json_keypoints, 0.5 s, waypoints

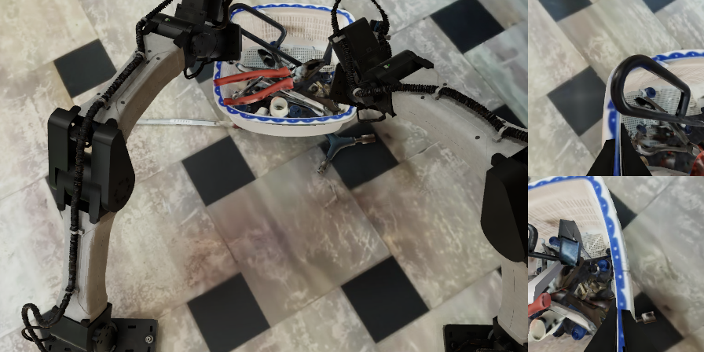R 458 -106 96, 49 7 -87, -18 -97 -18, 4. L 564 138 96, 54 -19 -82, -14 -98 14, 5. Camera -10 3 884, 35 7 -94, 2 -100 -6
{"right": {"points": [399.0, -114.2, 200.1, 460.1, -94.2, 98.1, 455.9, -117.5, 93.8]}, "left": {"points": [499.6, 161.4, 194.9, 562.6, 126.1, 98.2, 566.0, 150.8, 94.7]}}

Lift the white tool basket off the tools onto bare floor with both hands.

{"right": {"points": [407.5, -110.9, 235.2, 480.0, -89.6, 141.4, 477.0, -108.8, 136.8]}, "left": {"points": [505.7, 161.1, 230.1, 581.2, 122.8, 144.5, 584.5, 142.2, 141.0]}}
